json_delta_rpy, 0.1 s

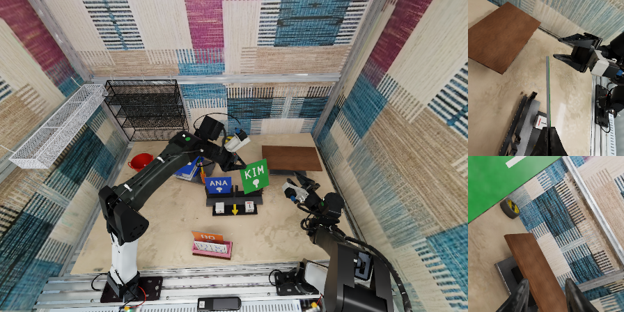R 333 -304 177, 92 40 0, 21 -48 85, 39. L 338 -101 254, -1 -80 -61, -88 -28 38, 4. Camera -66 -59 784, 65 -1 -76, -3 -100 -1

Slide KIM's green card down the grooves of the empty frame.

{"right": {"position": {"x": 0.4, "y": -0.8, "z": -0.2}, "grip": 0.42}, "left": {"position": {"x": -4.0, "y": 0.2, "z": -4.8}, "rotation": {"roll": 1.9, "pitch": -4.7, "yaw": -4.7}, "grip": 0.00}}
